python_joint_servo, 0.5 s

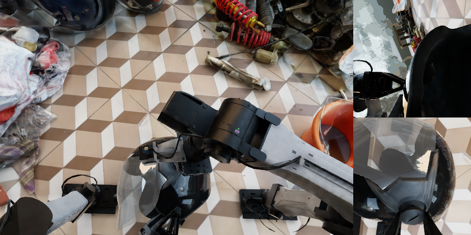R joints 62 93 99 -83 -18 -34, 104 2 241, -18 33 -92, 98 17 -13, 31. L joints -127 98 67 -87 -80 -10, -14 11 218, 84 -53 -15, 5 34 -94, 22. Camera 54 4 725, 32 2 -95, 3 -100 -1
right.servo_j([1.089, 1.629, 1.731, -1.449, -0.315, -0.599])
right.gripper.move(0.031)
left.servo_j([-2.209, 1.707, 1.164, -1.517, -1.402, -0.178])
left.gripper.move(0.022)

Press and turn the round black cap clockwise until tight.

right.servo_j([1.096, 1.625, 1.699, -1.412, -0.313, -0.592])
right.gripper.move(0.024)
left.servo_j([-2.210, 1.707, 1.171, -1.509, -1.384, -0.187])
left.gripper.move(0.018)
